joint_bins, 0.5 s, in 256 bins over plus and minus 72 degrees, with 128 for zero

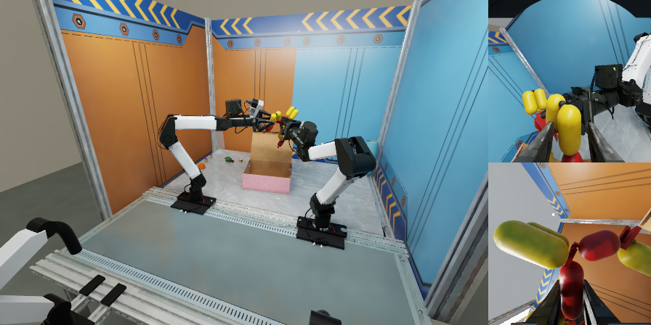R joints 39 60 33 52 -8 95, 253 -62 392, 60 68 42, 26 32 -91, 25. L joints -49 63 58 9 29 26, 184 -26 407, 22 -97 6, -86 -22 -46, 44. Camera -828 -270 634, 86 33 -39, 36 -93 0

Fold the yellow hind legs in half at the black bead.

129 128 129 128 130 124 0 145 106 117 118 143 124 128
